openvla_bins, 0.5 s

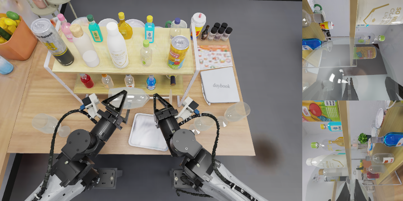R 17 -9 545, -37 -85 37, -1 40 92, 8. L -81 -2 531, 54 -79 30, -1 -36 -93, 93. Camera 828, 2 -38 -93

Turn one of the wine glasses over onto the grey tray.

126 129 130 128 138 121 0 91 130 119 112 84 125 255
